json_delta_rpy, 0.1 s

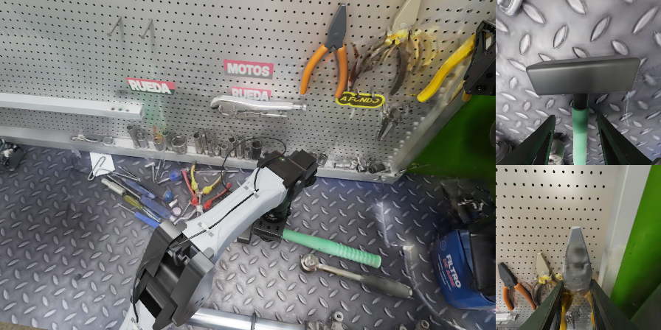R 529 -302 500, 100 3 3, 3 -100 2, 37. L 394 -39 39, -4 3 -100, 98 -17 -5, 60. Camera 131 -21 724, 54 7 -84, 13 -99 0

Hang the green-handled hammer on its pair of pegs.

{"right": {"position": {"x": 10.4, "y": -2.7, "z": -2.2}, "rotation": {"roll": -0.1, "pitch": 0.2, "yaw": 0.0}, "grip": 0.00}, "left": {"position": {"x": -0.3, "y": 0.0, "z": -8.0}}}
